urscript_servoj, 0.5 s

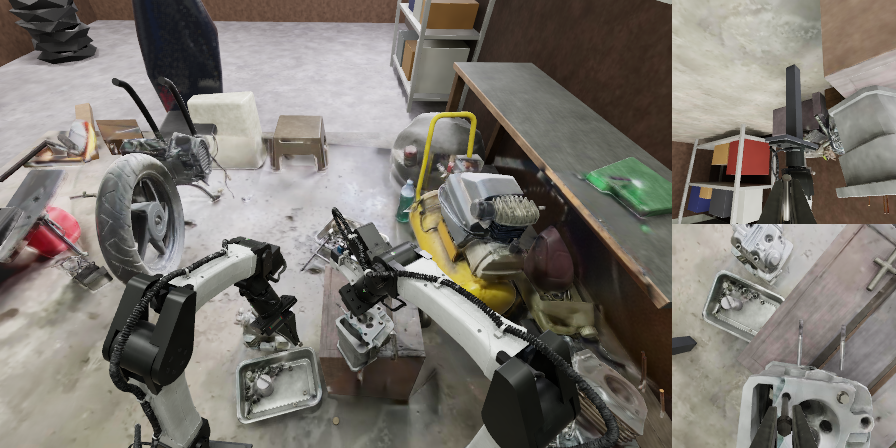R joints 35 96 83 -57 -9 -6, 301 -28 475, 20 32 -92, 68 -72 -10, 10. L joints -15 103 73 -77 39 -64, 224 99 424, -39 -55 -74, 82 -58 0, 5. Camera -84 -14 1118, 70 5 -71, 8 -100 1
servoj([0.6138, 1.6718, 1.4559, -0.9869, -0.1511, -0.0963]) # right
rq_move(228) # right
servoj([-0.2678, 1.7941, 1.2751, -1.3521, 0.6835, -1.1152]) # left
rq_move(241) # left

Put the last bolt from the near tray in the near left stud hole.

servoj([0.6112, 1.6672, 1.4379, -0.9739, -0.1583, -0.1354]) # right
rq_move(241) # right
servoj([-0.2667, 1.7941, 1.2751, -1.3605, 0.6893, -1.1158]) # left
rq_move(255) # left
